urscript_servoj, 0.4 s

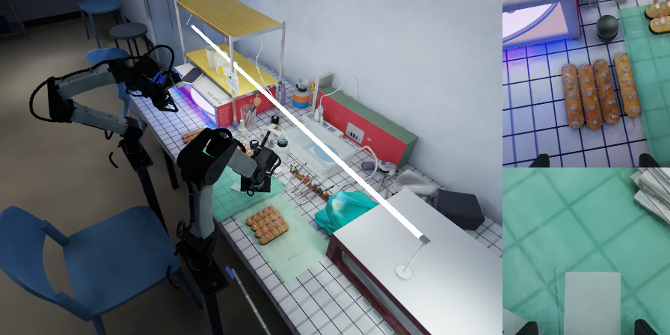R joints 20 98 44 -7 -20 -30, 318 -135 23, 30 47 -83, 82 -58 -3, 61. L joints -7 38 45 -59 2 3, 196 281 193, 61 -10 -79, -18 -98 -1, 56. Camera -133 -806 907, 39 60 -70, 84 -55 -1
servoj([0.3412, 1.7169, 0.7606, -0.1209, -0.3455, -0.5186]) # right
rq_move(89) # right
servoj([-0.1237, 0.6667, 0.7854, -1.0255, 0.0309, 0.0478]) # left
rq_move(104) # left

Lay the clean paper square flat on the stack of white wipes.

servoj([0.3581, 1.7522, 0.7691, -0.0863, -0.3079, -0.4960]) # right
rq_move(91) # right
